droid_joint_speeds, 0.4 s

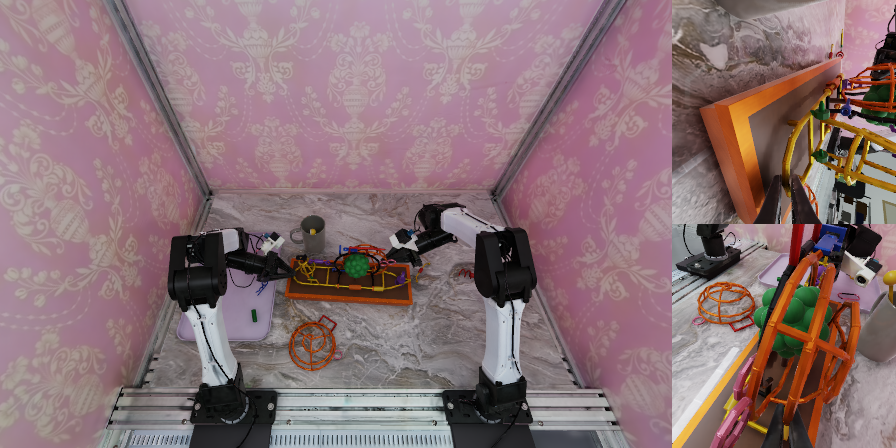R joints 11 126 94 -69 -66 -110, 355 -86 124, -24 88 -40, 95 30 10, 5. L joints 8 123 75 -57 62 25, 347 200 61, -1 -88 -47, -14 -46 88, 8. Camera -120 58 882, 63 0 -78, 0 -100 0

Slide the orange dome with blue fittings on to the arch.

[0.02, -0.01, -0.01, 0.05, -0.01, 0.06, 1.00, 0.01, 0.01, 0.02, -0.04, -0.01, 0.03, 0.92]
